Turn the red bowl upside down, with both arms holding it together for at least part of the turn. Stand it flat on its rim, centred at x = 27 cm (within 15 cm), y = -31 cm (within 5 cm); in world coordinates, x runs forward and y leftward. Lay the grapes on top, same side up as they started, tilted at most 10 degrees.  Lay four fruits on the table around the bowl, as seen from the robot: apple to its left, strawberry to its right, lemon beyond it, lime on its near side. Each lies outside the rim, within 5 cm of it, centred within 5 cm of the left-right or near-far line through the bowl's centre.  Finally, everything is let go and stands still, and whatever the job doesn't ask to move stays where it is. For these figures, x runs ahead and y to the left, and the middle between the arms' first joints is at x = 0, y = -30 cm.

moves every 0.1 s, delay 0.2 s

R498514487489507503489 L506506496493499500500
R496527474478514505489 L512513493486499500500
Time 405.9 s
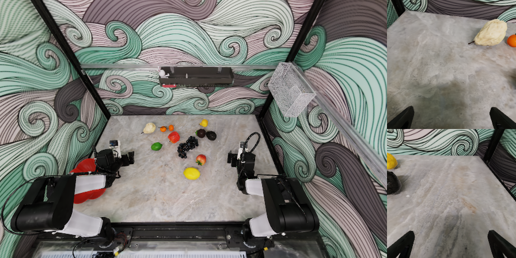C550 R569683361516541590599492486094 L405688362497552585599493508094

R479521463469521507494 L528508496479501500500
R469508458465526507500 L542501498474504500500
R454495458464527510500 L556491505473507501500
R450492453461529511500 L561485508474509502500
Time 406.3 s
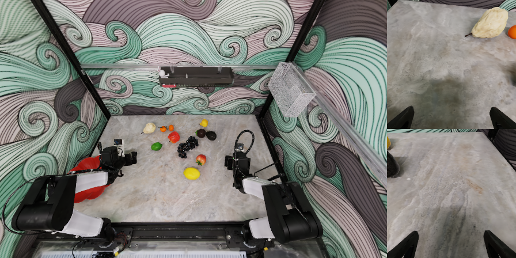C550 R562688356519559578598494480084 L411689362498562579600495506094

R445494450458528511500 L564490508472510502500
R440496449455527511500 L564500504469510502500
R441495454458524510500 L564505502468511502500
R444493458461522510500 L564505502469511502500
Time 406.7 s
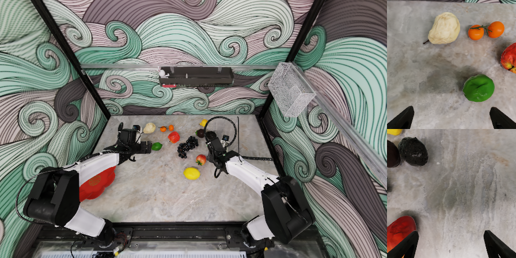C550 R537680352519582554594501466084 L434679372509575566600494493094

R459495469471516507500 L562505503471511502500
R469495479479511504500 L559505504474511502500
R487498487489506500500 L545505504480508502500
R496498496496502498500 L532504504486506502500
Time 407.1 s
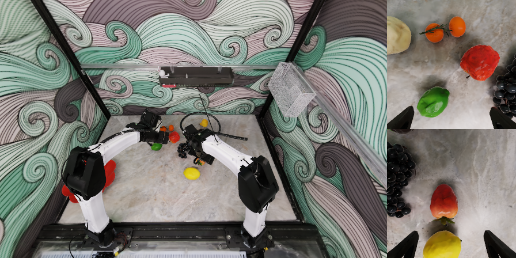C550 R516676349513595528588502452084 L455677379515586549598493482094

R503500496498500497500 L515504500492503502500
R504500497498500497500 L506502501497501501500
R504500497498500497500 L501503498
R504500497498500497500 L500502499
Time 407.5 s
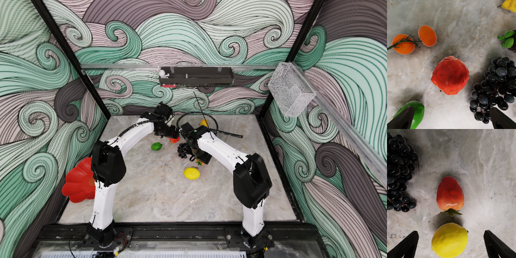C550 R512676348511597522586502449084 L469676385518591538596491475094

R504500497498500497500 L500502499
R504500497498500497500 L500502499
R503500497499500497500 L500502499
R503500498 L500502499
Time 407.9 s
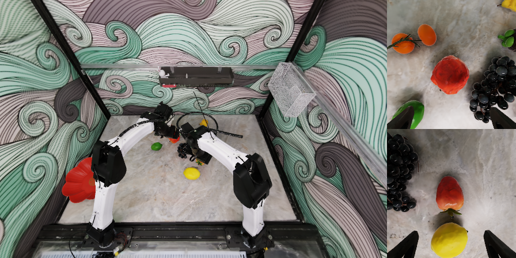C550 R512676347511597521586501449084 L469676385518591538596491475094

R502500499 L500502500
L500503499
L500503499
hold
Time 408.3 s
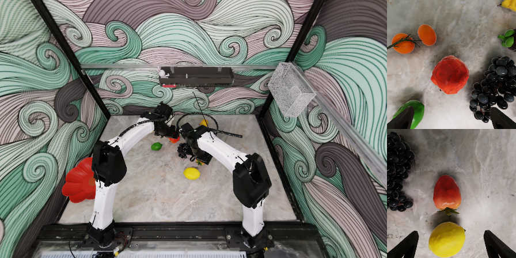C550 R513676347512597520586499449084 L469676385518591537596491475094

hold
hold
hold
R496504511502497502500 L502505506502499499500
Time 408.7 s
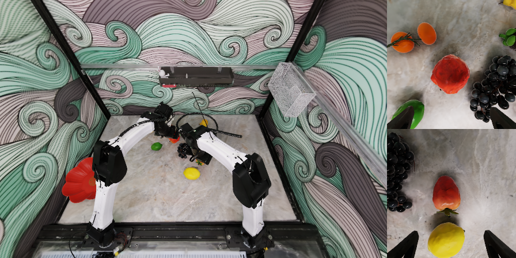C550 R513676347513597520586498449084 L469676385518591537596491475094

R493508521503493503500 L504509512503498497500
R494524529504493503500 L507524519504498497500
R496538533505494504500 L510536523503499498500
R502546526503497503500 L509543522
R506549517501499502500 L507542518501500499500
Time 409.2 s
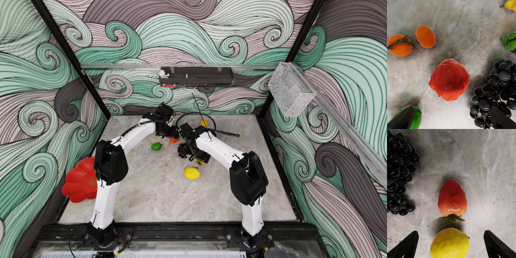C550 R511679351512597522588500453084 L471680388518591538597491476094

R505540510500499501500 L505528515502500499500
R505531507500500501500 L505516514503500499500
R505518503499500501500 L503506510502500499500
R506511498498500500500 L501501507
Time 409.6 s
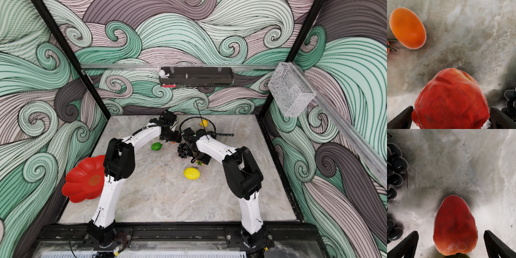C550 R513692355513597522588499453084 L472694391517592535597491476094

R506507497 L501497506
R505507496 L500496505
R505507496 L500496505
R505506497 L500496505
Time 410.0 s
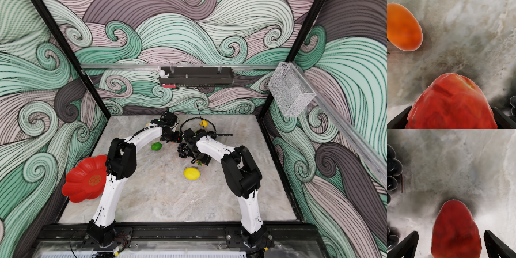C550 R514695356513597522588499453084 L473697392517592535597491476094

R504506497 L500496505
R504506497 L500496504
R503505498 L500497503
R502503499 L499497502
L499498501
hold
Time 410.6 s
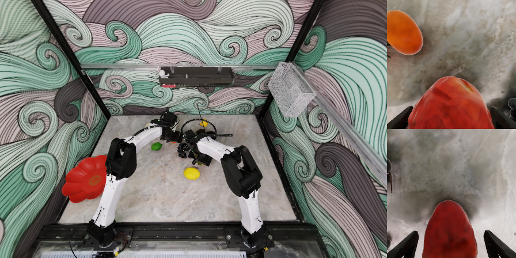C550 R515697355514597521588497453084 L473696393518592536597491476094

R498499500
hold
hold
hold
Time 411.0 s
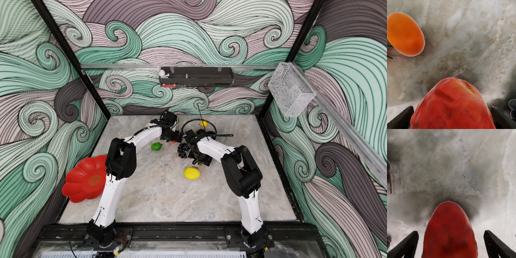C550 R515697355513597520588498453084 L473696393518591537597491477094

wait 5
R499499500500500500495 L500499499500500500495
R499499501500500500495 L500499499500500500495
R499499501500500501491 L500499499500500500491
R499499501500500501491 L500498500500500500491
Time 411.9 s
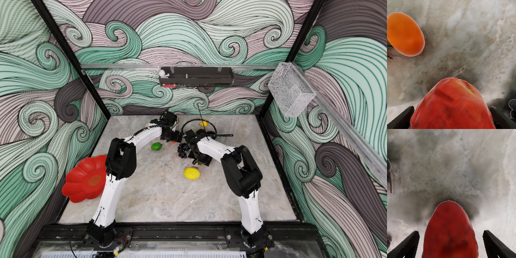C550 R515697355513597520588498453081 L473696393518591537597491477091

R499499501501500501491 L500498500500500500491
R500499501501500500491 L500498500500500500491
R500499501500500500491 L500498500500500500491
R500499500500500500491 L500498500500500500491
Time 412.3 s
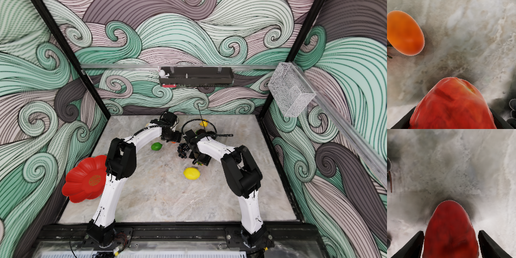C550 R515697355513597520588498453068 L473696393518591536597491477078

R500499501500500500491 L500498500500500500491
R500500501500500500491 L500498500500500500491
R500500500500500500491 L500498500500500500491
R500500500500500500491 L500498500500500500495
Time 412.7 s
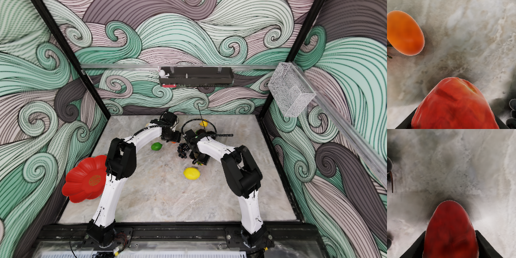C550 R515697355512597520588498453055 L473696393518591536597491477072

R500500500500500500491 L500498500500500500495
R500500500500500500495 L500498500500500500495
R500500500500500500495 L500498500500500500506
R500500500500500500495 L500498500
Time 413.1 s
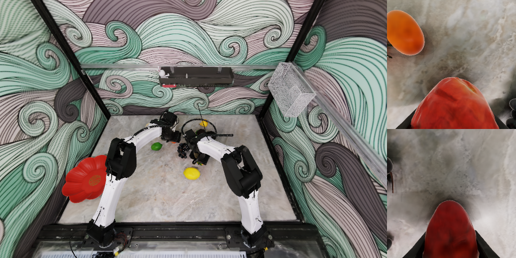C550 R515697355512597520588499453052 L473696393518592536597491477072

R500500500500500500506 L500498501
R503490496498500499500 L498490496498500501500
R506481491496500497500 L496482491496500502500
R514467483498499498500 L494460487498500501500
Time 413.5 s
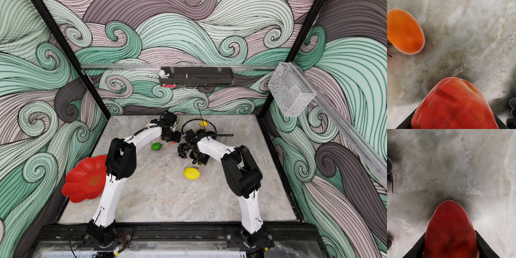C550 R515697355512597520588498453052 L472696392517592536597491477072

R522457474500498500500 L492442484501501499500
R535464463504498502500 L484445470507501497500
R544477456506498504500 L477455459511501495500
R538508462505499503500 L466484440507501497500
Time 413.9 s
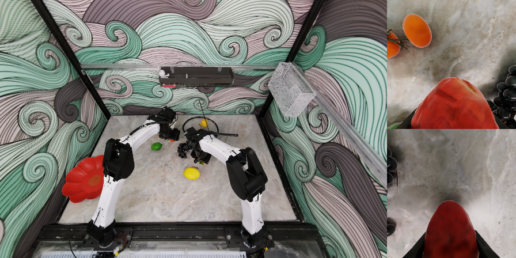C550 R518688351512597520589498454052 L471685389517592534597491477072

R526531475504500502500 L464503439505501498500
R510537490503500502500 L463514437503501499500
R503533495501500501500 L463516434
R500517499501500501500 L464512436504501499500
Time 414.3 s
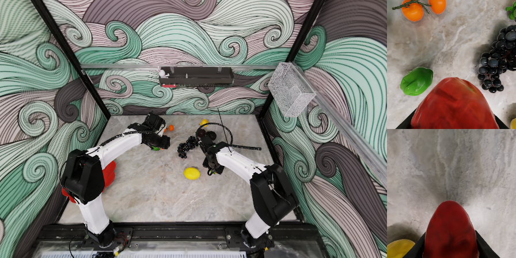C550 R531688338512597522588500453052 L460676369519591537597490476072

R501511497499500499500 L465509439505501498500
R503508494 L474522458506501498500
R504508493 L482537472506500498500
R503508493 L492544488503500499500
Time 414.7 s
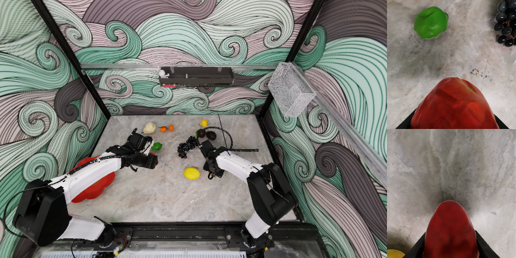C550 R532694337511597522588501453052 L447680343518591537597490476072

R503508493 L496541496501500500500
R504508493 L499524502500500500500
R504508493 L499517500499500501500
R503507494 L498514498
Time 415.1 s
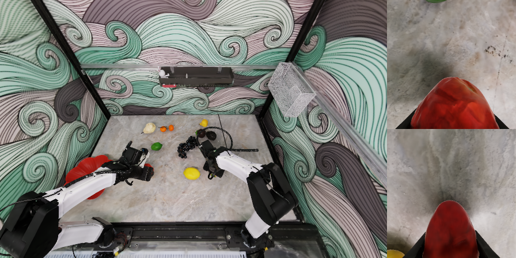C550 R532694337511597522588500453052 L441691333518590538597490477072

R501504497 L498513497
L498513497
L498513497
L498513497
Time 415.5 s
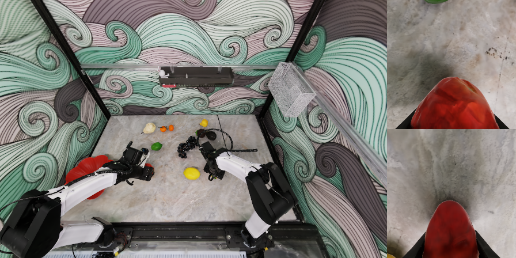C550 R533696335513597520588498453052 L441691334519590539597490477072

L498513497
L498512497
L499507499
L499502501
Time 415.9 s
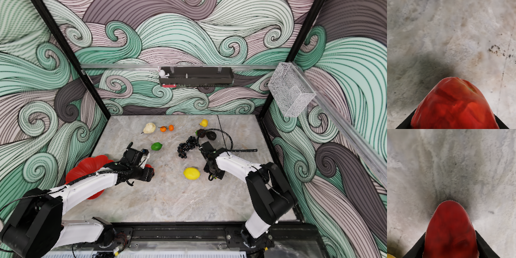C550 R533696335513597520588498453052 L441693333518591537597490477072

hold
hold
hold
hold
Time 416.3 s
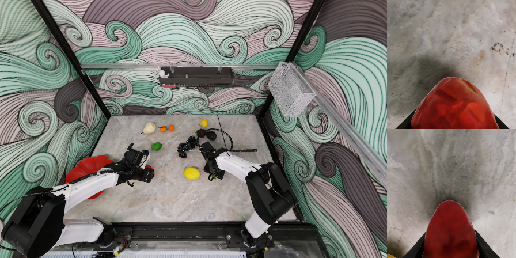C550 R533696335513597520588498453052 L441695333518591537597490476072

R501500500500501500528 L499500500499500500522
R501500500500501500528 L500500500499500500522
R501500500500501500517 L500500499499500500513
R500500500
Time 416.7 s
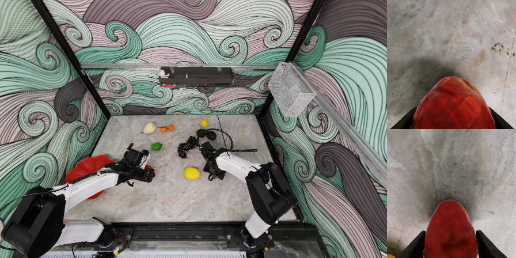C550 R533696335513597520588498453071 L441695333518591537597491476086

hold
hold
R503490491497500498500 L496494489496500501500
R506481482494500496500 L491489478492500503500
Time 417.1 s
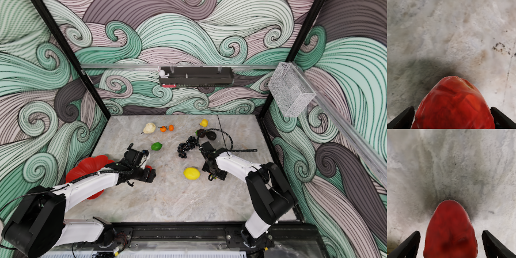C550 R533696335513597520588498453079 L441695333518591537597491477093

R500458480495491495500 L489468472492502503500
R491435482499482496500 L488447471495503503500
R474437495508462499500 L508440496499510504500
R464452502513446500500 L527445517499516506500
